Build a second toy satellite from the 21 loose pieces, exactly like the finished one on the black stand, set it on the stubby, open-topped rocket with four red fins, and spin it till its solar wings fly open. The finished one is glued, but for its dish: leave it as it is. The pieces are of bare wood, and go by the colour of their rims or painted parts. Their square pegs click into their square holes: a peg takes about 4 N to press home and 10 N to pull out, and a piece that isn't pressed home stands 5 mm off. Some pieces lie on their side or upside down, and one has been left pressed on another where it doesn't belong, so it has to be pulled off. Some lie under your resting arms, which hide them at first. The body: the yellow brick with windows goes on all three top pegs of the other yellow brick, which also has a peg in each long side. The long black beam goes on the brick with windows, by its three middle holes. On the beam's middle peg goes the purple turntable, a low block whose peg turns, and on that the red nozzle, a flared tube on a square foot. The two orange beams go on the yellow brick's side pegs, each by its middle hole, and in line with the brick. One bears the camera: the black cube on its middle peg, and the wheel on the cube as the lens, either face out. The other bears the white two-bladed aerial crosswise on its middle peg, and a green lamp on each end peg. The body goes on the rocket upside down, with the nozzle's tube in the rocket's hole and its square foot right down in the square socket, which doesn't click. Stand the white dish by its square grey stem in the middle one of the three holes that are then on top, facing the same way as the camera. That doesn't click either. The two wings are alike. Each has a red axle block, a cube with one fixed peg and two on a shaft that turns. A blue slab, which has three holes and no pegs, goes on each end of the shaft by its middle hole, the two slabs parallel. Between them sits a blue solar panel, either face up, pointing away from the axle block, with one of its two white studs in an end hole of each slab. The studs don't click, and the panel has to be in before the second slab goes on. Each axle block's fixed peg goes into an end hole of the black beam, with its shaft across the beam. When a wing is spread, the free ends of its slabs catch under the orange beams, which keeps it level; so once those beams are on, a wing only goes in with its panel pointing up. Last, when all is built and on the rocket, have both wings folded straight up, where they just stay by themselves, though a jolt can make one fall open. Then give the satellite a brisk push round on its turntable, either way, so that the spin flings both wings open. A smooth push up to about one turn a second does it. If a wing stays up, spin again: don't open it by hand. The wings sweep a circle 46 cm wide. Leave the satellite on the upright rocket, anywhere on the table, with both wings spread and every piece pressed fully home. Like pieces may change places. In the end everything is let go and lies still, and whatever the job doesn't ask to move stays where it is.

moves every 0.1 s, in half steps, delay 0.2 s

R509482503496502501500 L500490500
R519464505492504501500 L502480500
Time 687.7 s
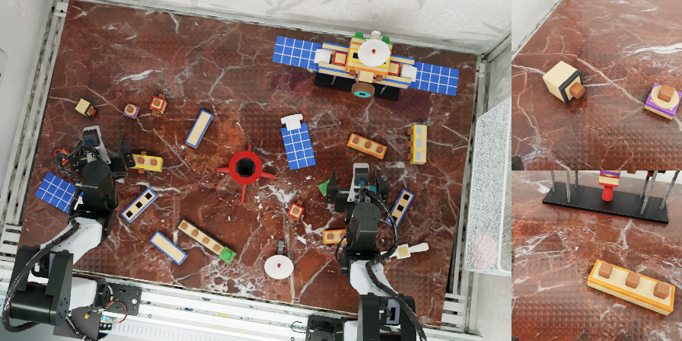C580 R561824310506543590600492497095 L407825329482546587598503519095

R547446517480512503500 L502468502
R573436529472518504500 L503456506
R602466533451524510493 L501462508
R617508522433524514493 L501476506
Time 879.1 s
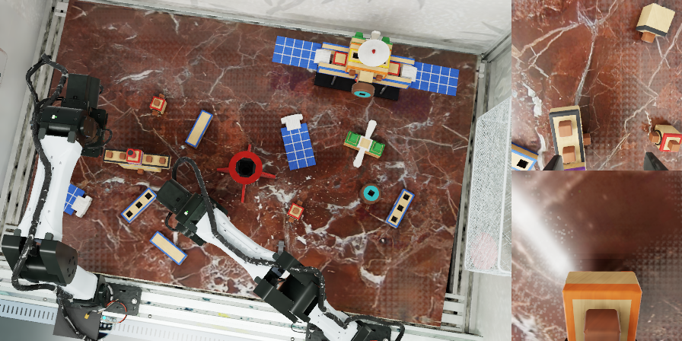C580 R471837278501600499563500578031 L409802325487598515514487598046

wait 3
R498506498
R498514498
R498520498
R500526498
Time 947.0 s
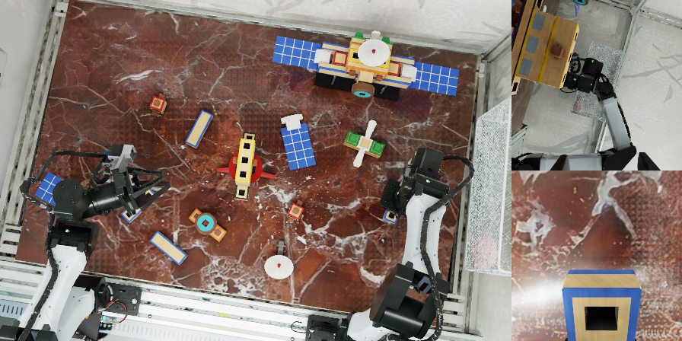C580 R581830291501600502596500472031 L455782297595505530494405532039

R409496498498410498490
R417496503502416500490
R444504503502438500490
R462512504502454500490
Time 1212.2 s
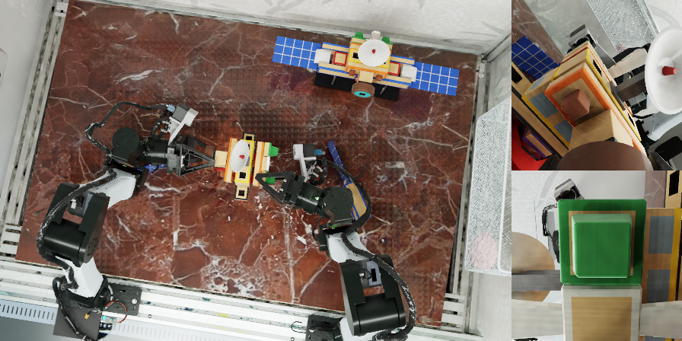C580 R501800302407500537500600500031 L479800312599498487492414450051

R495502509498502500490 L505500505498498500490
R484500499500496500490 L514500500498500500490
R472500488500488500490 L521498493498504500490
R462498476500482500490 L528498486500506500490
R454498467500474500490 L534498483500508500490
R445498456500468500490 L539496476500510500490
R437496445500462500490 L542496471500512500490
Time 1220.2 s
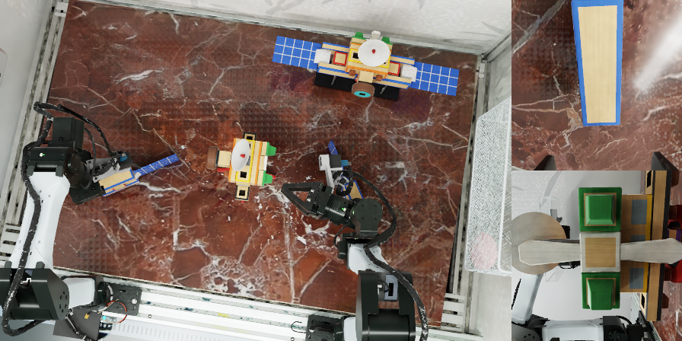C580 R516800296407501537500600499047 L406814300500600499540499408055

L500514502
L500530502
L501546504
L500554510
L500552516506498499500
L501550520508498499500
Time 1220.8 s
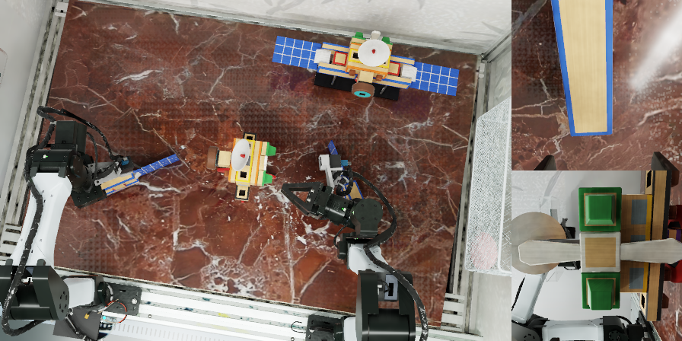C580 R516800296407501537500600499047 L406820297500600497540497408055

L501540522508500499500
L501532522506500499500
L501518520
L501512518
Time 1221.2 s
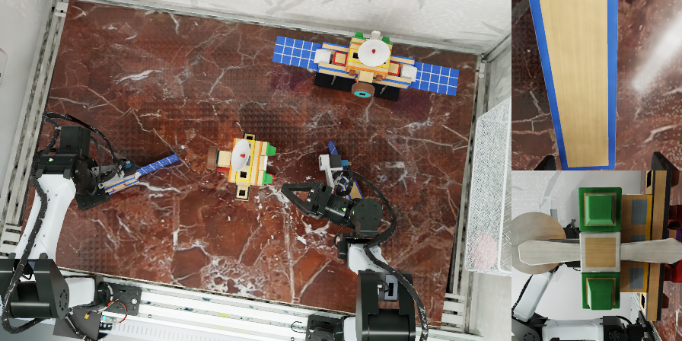C580 R516800296407501537500600499047 L406826298500600498540498408055

L502508512504500499492
L502508510502500500492
L501508508
L501506508
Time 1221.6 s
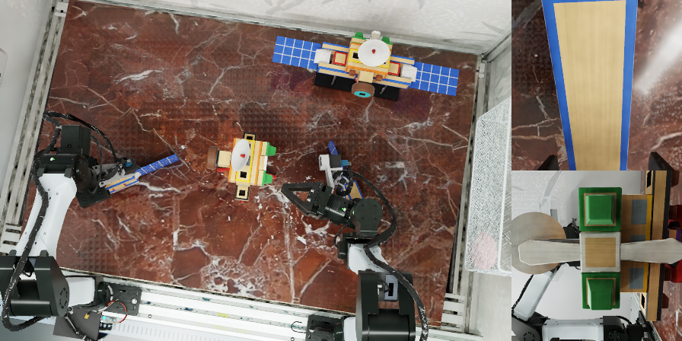C580 R516800296407501537500600499047 L406827299500600499540499408048

L501506506
L501504504
L500502502500500500493
L500502500500500500493
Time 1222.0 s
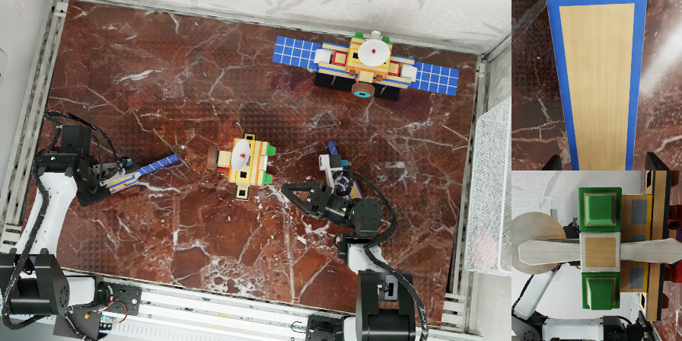C580 R516800296407501537500600499047 L406828300500600500540500408048

hold
hold
hold
hold
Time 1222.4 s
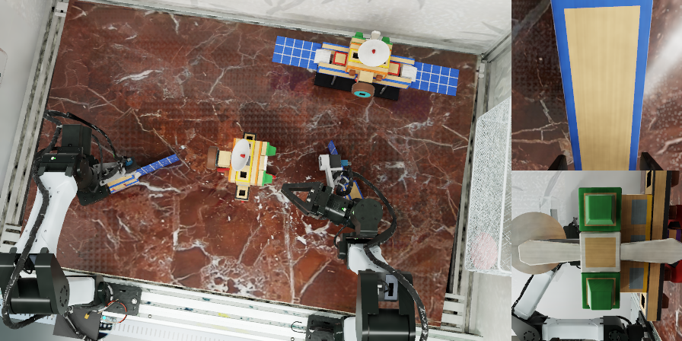C580 R516800296407501537500600499047 L406828300500600500540500408042

L502500500500500500460
L500500500500500500460
L500500500500500500470
L500500500500500500470
L500500500500500500470
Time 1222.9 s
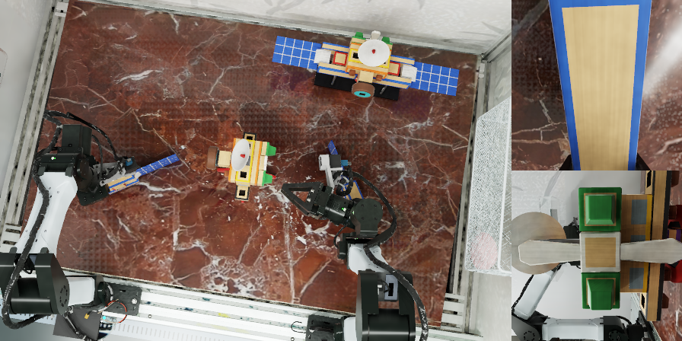C580 R516800296407501537500600499047 L406828300500600500540500408030

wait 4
R516504501500516490500 L500480500
R533508503499532482500 L500460500
R555508504498548464500 L500440500
R570516507494556448500 L501424504
R580538506481554430500 L500438502
R585562499467548420500 L501456496
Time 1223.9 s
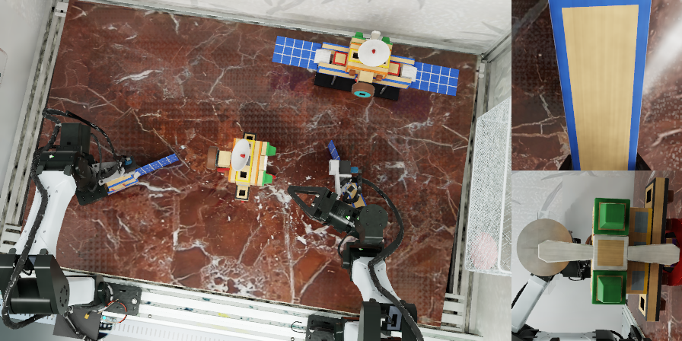C580 R521795295416508553513599505047 L406823300500600498540499408031

R585582497454532410500 L501472492
R587594485445518403500 L500476498
R579592472440500402505 L500476502
R572584458439486404505 L501476504506500499490
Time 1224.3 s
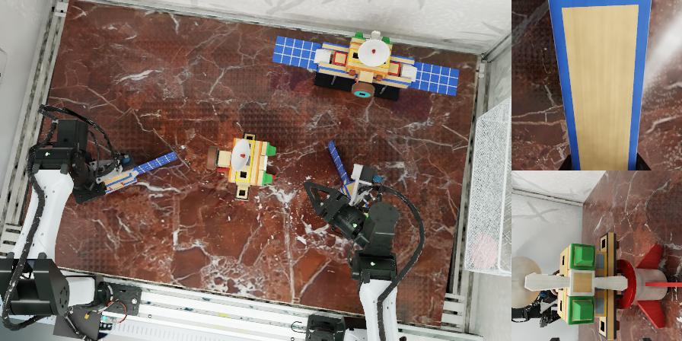C580 R533797297439542567549587491047 L406821299500600497540497408031

R570574453437470409500 L501478506506500499490
R569562449438460412500 L501486506
R565552447439450420500 L500494502
R562544444438444427500
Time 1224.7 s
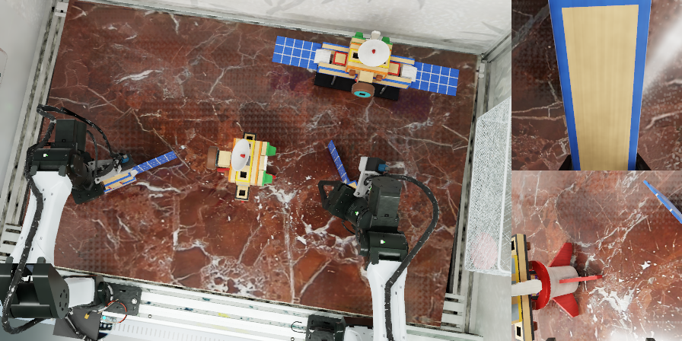C580 R544804297462579549582553478051 L406818300500600499540500408031

R560536444437436433500
R558530446434432439500
R556524445433430446500
R556520443432428452500
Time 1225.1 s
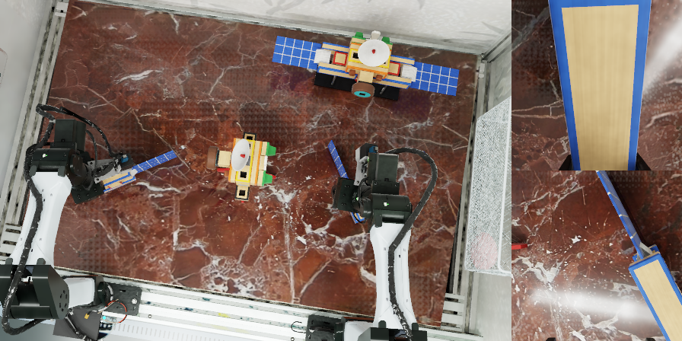C580 R553808294483597519598518494051 L406818300500600499540499408031

R552520441433432462500
R548522444435438472500
R538528446444454480500
R531532451456466489500
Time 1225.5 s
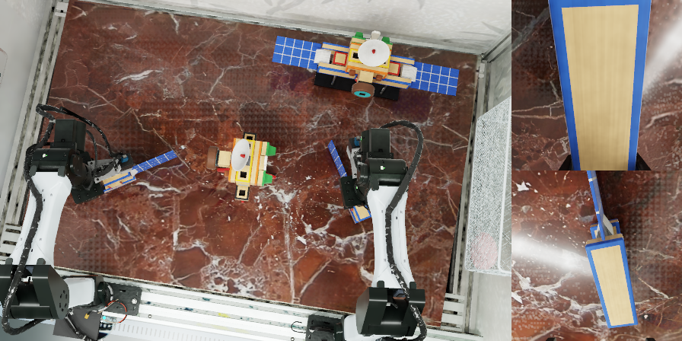C580 R560812291502600491597501523051 L406818300500600499540499408031

R522518458470480492500
R513508466479488495500
R509504468485494496500
R508502470488496498500
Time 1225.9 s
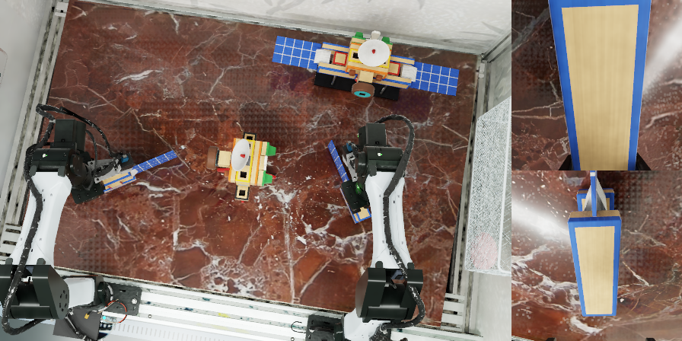C580 R563815289508598481593499536051 L406818300500600499540499408031

R508500472490498498500
R505494479492500499500
R503492481494500499500
R503492483494500499500
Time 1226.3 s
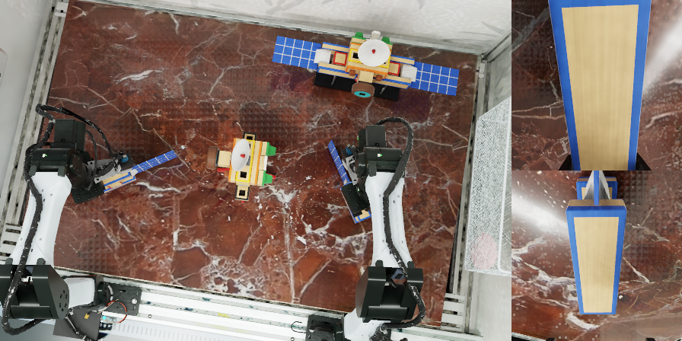C580 R564816287509597479593500537052 L406818300500600499540499408031

R503494483492500499500
R503494483492500499500
R501496484492500499500
R500496488
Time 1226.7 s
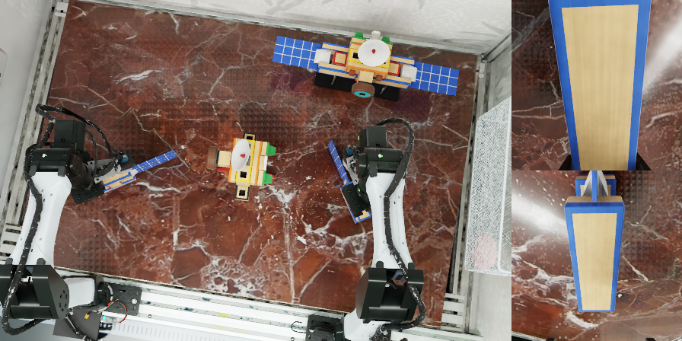C580 R564815286509597478593500537052 L406818300500600499540499408031

R499498492
hold
hold
hold
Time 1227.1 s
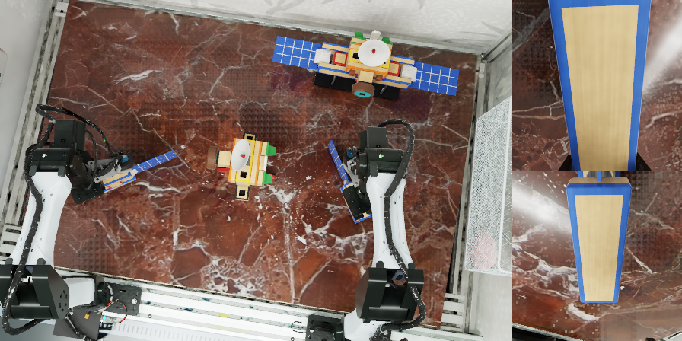C580 R564815285509596475593500537052 L406818300500600499540499408031

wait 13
R502514500
R501530496
R503548491
R504562485
R504558489
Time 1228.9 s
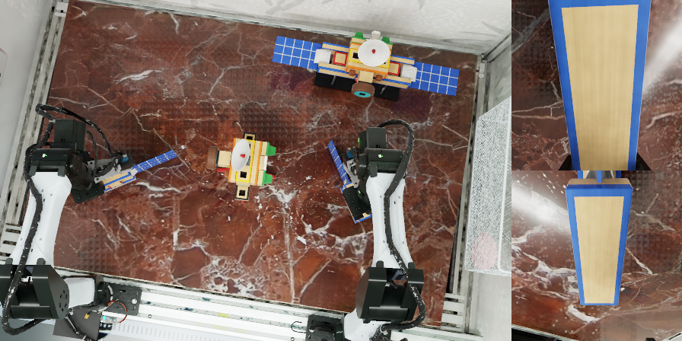C580 R564817284509596475593501537052 L406818300500600499540499408031

R507552495
R508538499506500499500
R506530501
R504518501
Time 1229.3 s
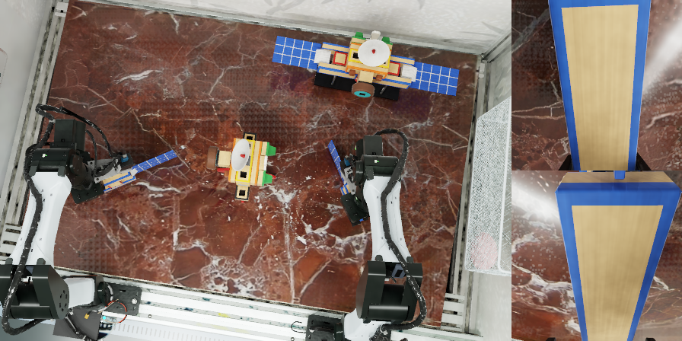C580 R565825281509596474593501537052 L406818300500600499540499408031

R504512499
R504508497
R503508493
R503508491
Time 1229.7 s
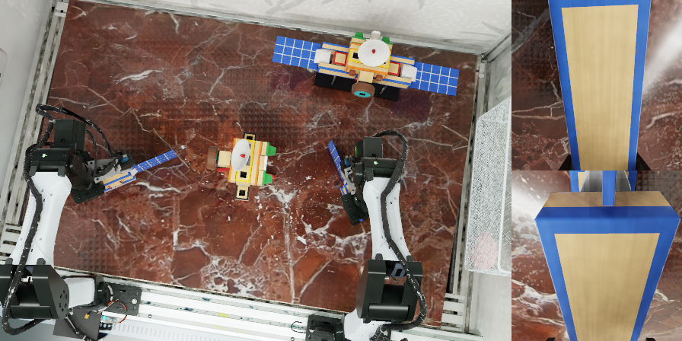C580 R565827283510597476593500537052 L406818300500600499540499408031

R503508491
R503504493
R504500499502498500489
R502498500502498500489
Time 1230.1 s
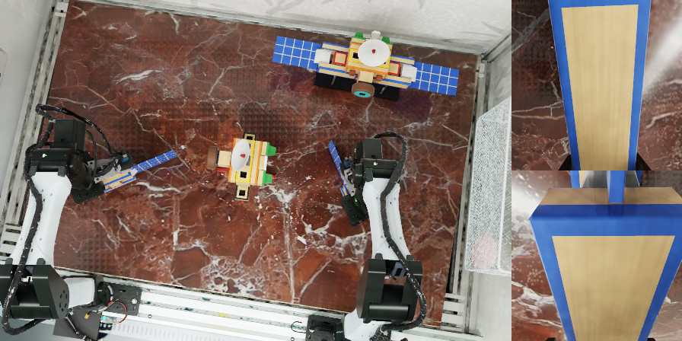C580 R565828281510596475593501537052 L406818300500600499540499408031

R500498500502500500494
hold
hold
hold
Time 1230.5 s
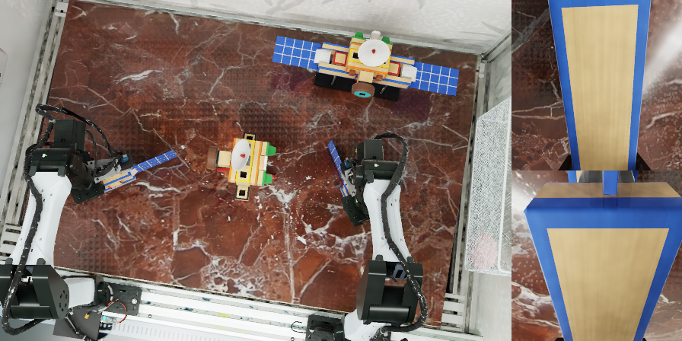C580 R565828282510597476593500538041 L406818300500600499540499408031

R500500500498500500460
R500500500498500500460
R500500500498500500470
R500500500498500500470
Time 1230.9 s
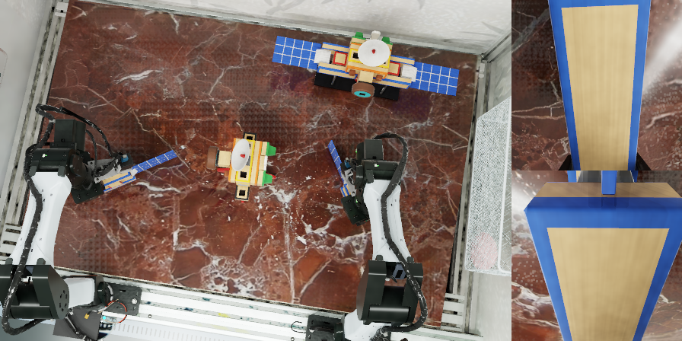C580 R565828282510597476593500538030 L406818300500600499540499408031

R500500500500500500470
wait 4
R492474499500498502490 L515468504505498495490
R483446497501498506490 L532438509510496488490
R471418472506498511490 L545390515517492481490
R461398447511498517490 L554354520523490476490
R439396422521496529490 L564346518524488470490
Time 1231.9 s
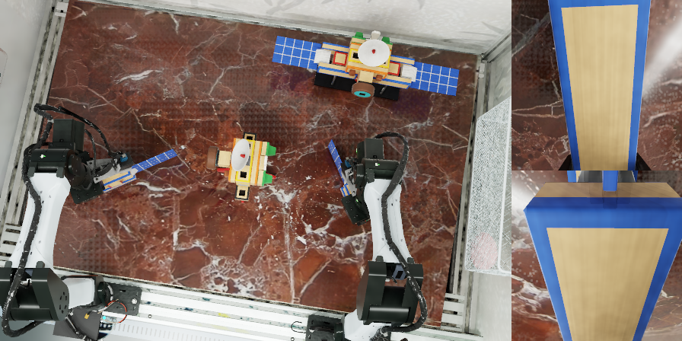C580 R565824282509597476593500538030 L408812301503600503541502409031

R423408409527494540490 L571354511519488465490
R408436429535490555490 L589396513521486454490
R399454461546488564490 L605426522524486444490
R388470497555482570490 L625460533529488429490
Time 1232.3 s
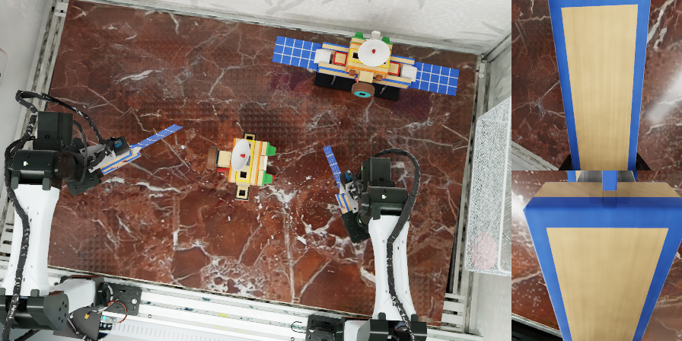C580 R557807270496600493592506539030 L417788306517596520546511412031

R382474522564476573490 L640472553538490417490
R377470539572468574490 L650476570540498409490
R374464546578460575490 L659462585544506402490
R376456546580452573490 L665456596541516399490
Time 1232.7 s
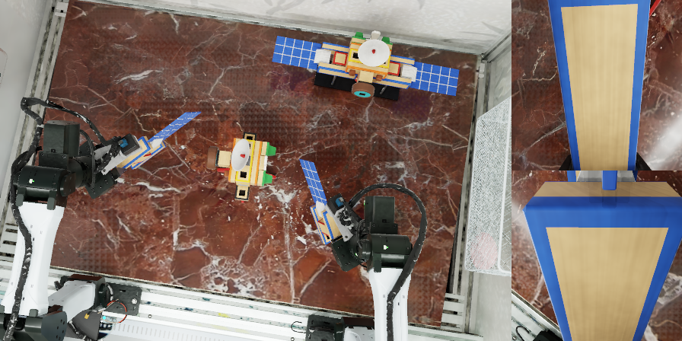C580 R543805265466593514584523550030 L433789307544584531553503415031

R376448546584446572490 L669454597539526399490
R378448551581440568490 L672446593535540401490
R378450551579436567490 L671442587534552406490
R375454566577430563490 L664438578535562414490
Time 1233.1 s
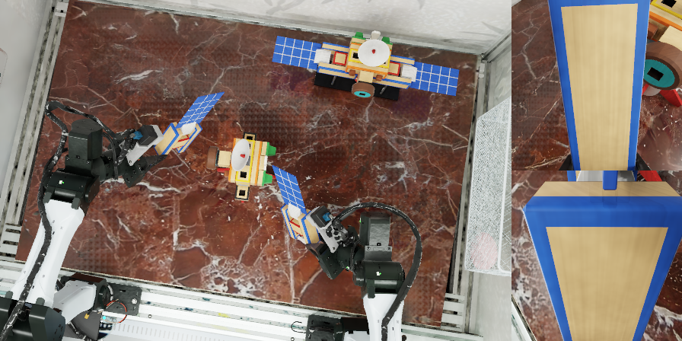C580 R528805267436571530564528572030 L456792318577553535547490412030

R370458575574426559490 L656440565538570419490
R376460586569432552490 L638468552538570433490
R386460588568440546490 L618488540540566443490
R415454576560458537490 L589508523538554458490
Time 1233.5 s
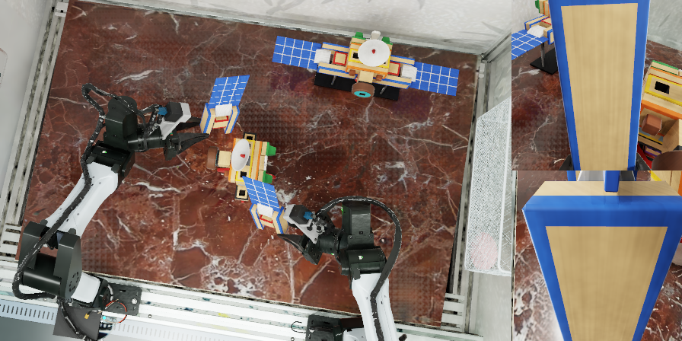C580 R511808276414547519533523592030 L479796331597520513517481403030

R435448567556470532490 L564524508534544468490
R459454547546480525490 L540514496531530479490
R467466535535486519490 L527506492528520484490
R475476522524490514490 L518502487522512488490
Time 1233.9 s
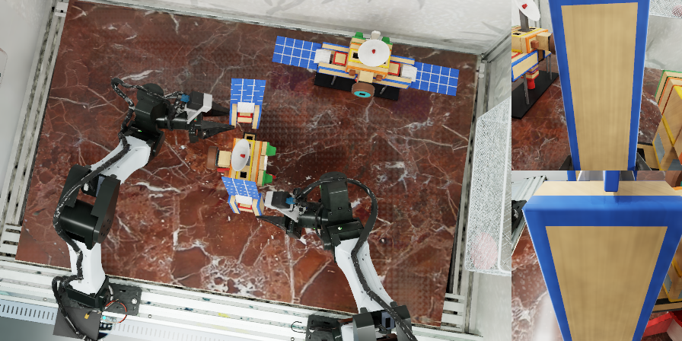C580 R501808286407534514518509598030 L490805335600504493493488401030

R479480511518490513490 L518508485519506491490
R483486505514490512490 L516516485513504494490
R484494499510490511490 L514524486507502495490
R485494494507490509490 L513524490
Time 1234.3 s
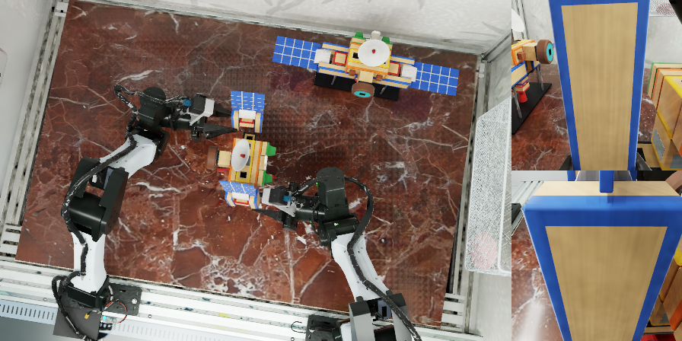C580 R500809289406532515517503599030 L491805333599501489489496401031

R485492492507490509490 L511520494
R487490492505492509490 L512512496
R487490492505492509490 L512510496
R489490492505492509490 L510510498
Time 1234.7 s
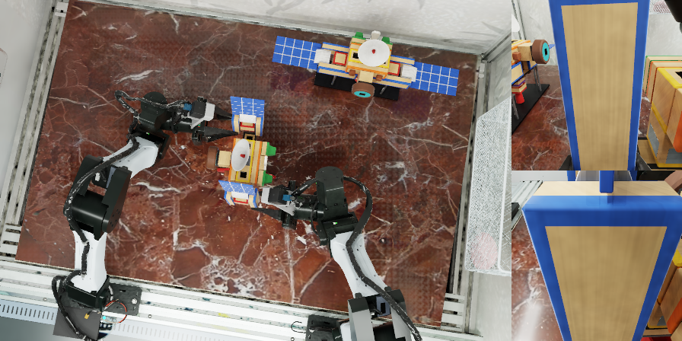C580 R499809289406531515516502599030 L491806332599500488488497401031

R489488494505492509490 L506508501
R491490493505492507490
R493492495505494505490 L499498504
R495494497503496504490 L499498504
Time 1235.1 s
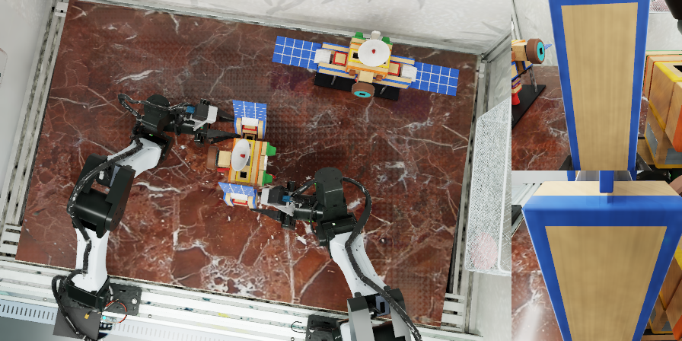C580 R498809288405529513514501599030 L492808331599499487487498401031

hold
hold
hold
hold
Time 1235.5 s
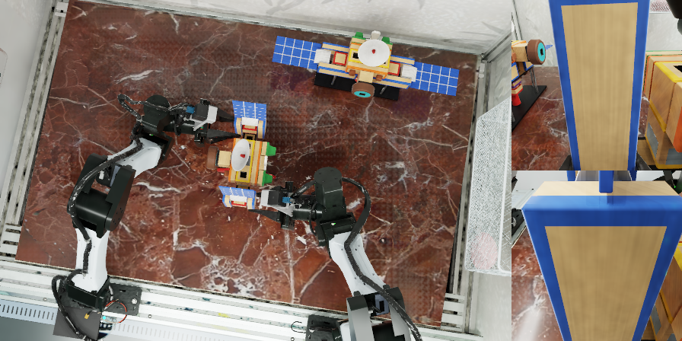C580 R498807288404527512512500599030 L492808331599499487487498401031

hold
R503508506500502500490 L500504498502500502490
R504514510500504502490 L497510496
R504522512 L497516492
R506524513 L496522490
R505518517 L498528486
R505516519506502501490 L498528484
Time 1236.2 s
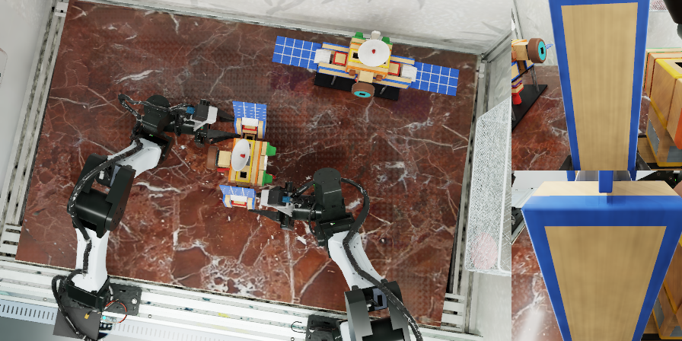C580 R498811288404527512513502599030 L492809331599500488488498401031

R506512523506502501490 L497524480
R508510527506504501490 L499518478
R508502527506502501490 L499512480508502499490
R506496527508502501490 L501508482508502499490
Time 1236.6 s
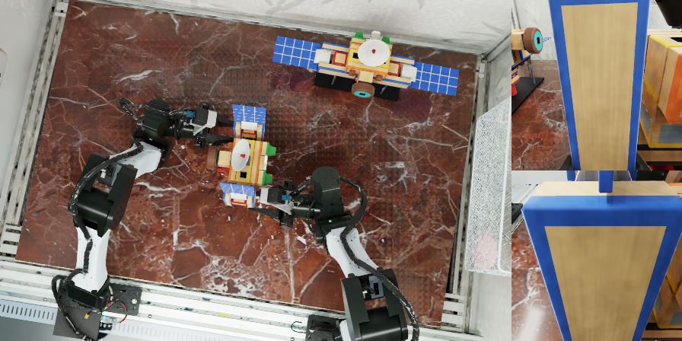C580 R498815290404527512513503599030 L491813329599500488488496401031

R506492525508502501490 L502504486506502499490
R505492519506504499490 L502504488
R507494517506504499490 L502502490
R507494517506504499490 L503500491
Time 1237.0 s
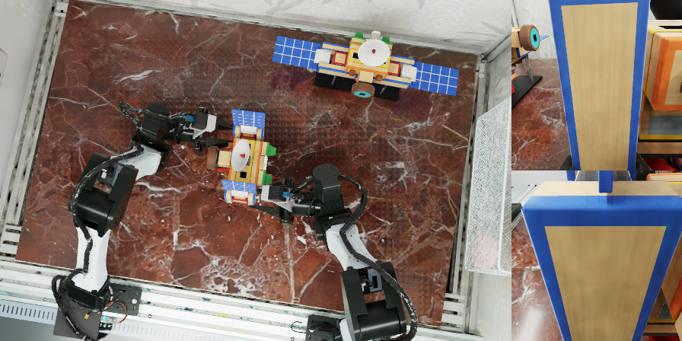C580 R498816291404525512513503599031 L491814328599500488489497401031

R507494517506504499490 L503500491
R504494516506504499490 L503502491
R502494512 L501500492
R501496508 L501500494
R501498506
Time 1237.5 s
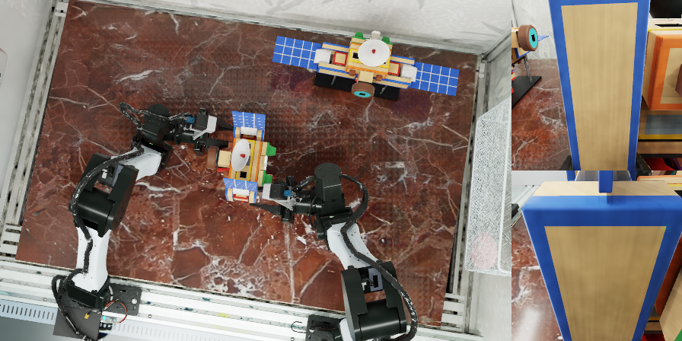C580 R498815292404525513514501599031 L492814327599500488488498401031

R501500504
hold
hold
hold
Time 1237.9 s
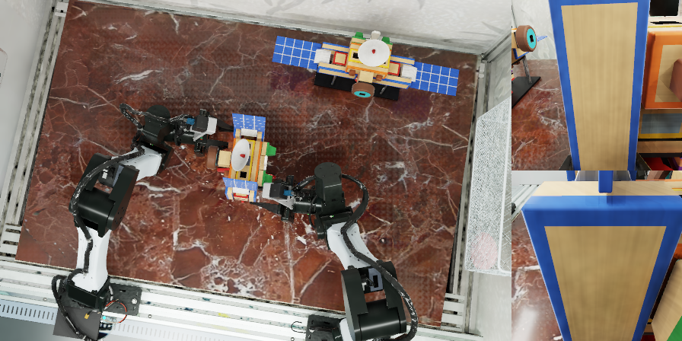C580 R498815293404525514514500599031 L492814327599500488488499401031

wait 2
L499494506
L500492512
L501492508502502500490
L501494506
L500498500
L502500498
L502500498
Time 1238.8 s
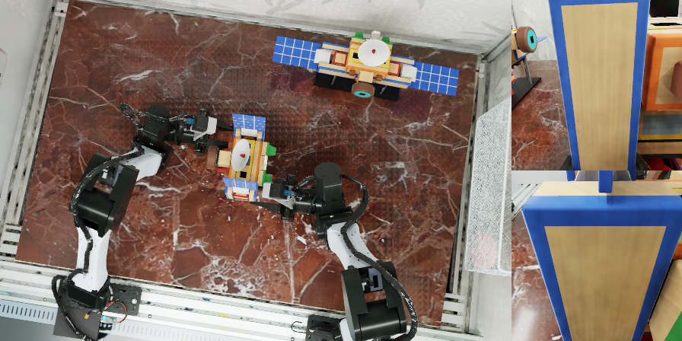C580 R498815293404525514515500599031 L492814327599500488488500401031

L500500498
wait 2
L499496504
L498494510
L499494508
L501496506
L500500502
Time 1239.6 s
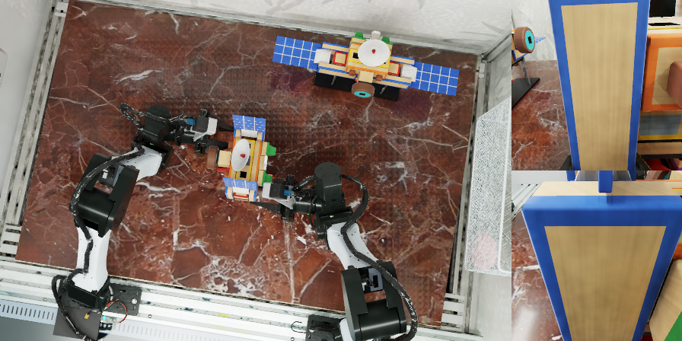C580 R498815293404525514515500599031 L492814327599500487487500401031

L500502498
hold
hold
hold
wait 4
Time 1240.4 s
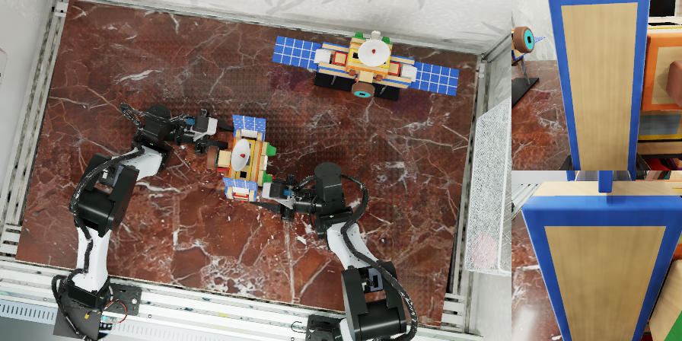C580 R498815293404525514515500599031 L492814326599500487487500401031

hold
R500504500 L500502500
R500508500498498498490 L500506500
R500510500 L500508500498500500490
R500512500494500499490 L500512500
R500512500494500499490 L500512500
R500512500494500499490 L500512500
R500512500494500499490 L500512500
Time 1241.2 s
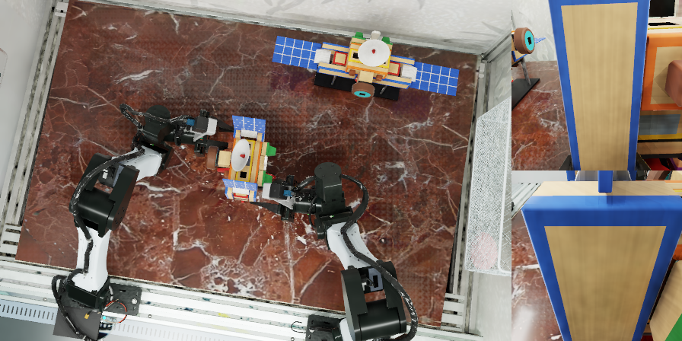C580 R498815293404526514514499599031 L492814326599500487487501401030

R500510500494500499490 L500512500
R500510500494500499490 L500512500
R500508500 L500508500
R500506500
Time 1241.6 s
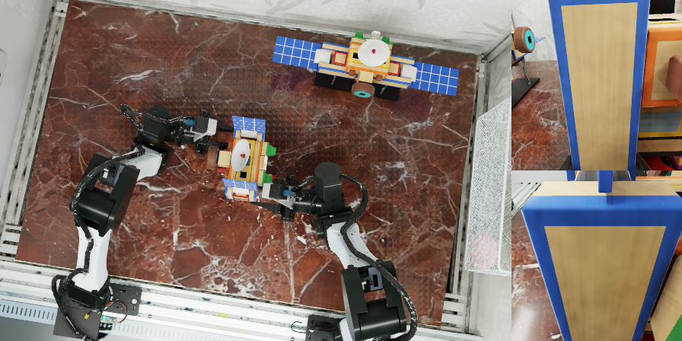C580 R498816293404526514514500599031 L492815326599500487487500401031

hold
hold
hold
hold
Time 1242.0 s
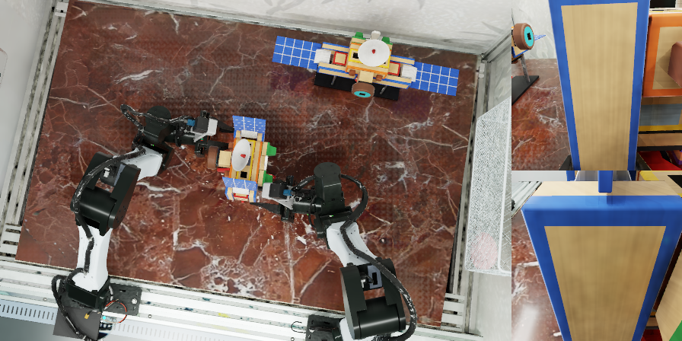C580 R499817293405527513514502599031 L492816326599500487487500401030

hold
hold
hold
R500502502504500501490
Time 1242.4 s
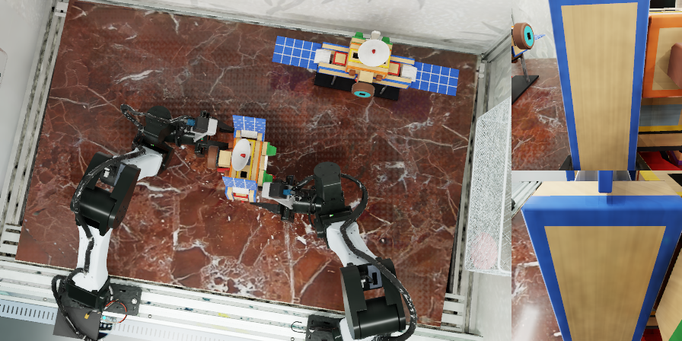C580 R498817293405527513514502599031 L492816326599500487487499401030

R500504502
R504526497497504496490 L500502500
R509546495488508490490 L500506502502500500490
R515568490479512485490 L497538496489500506490
R518588483471516480490 L496568490475500510490
R523604476462518476490 L491592483462500516490
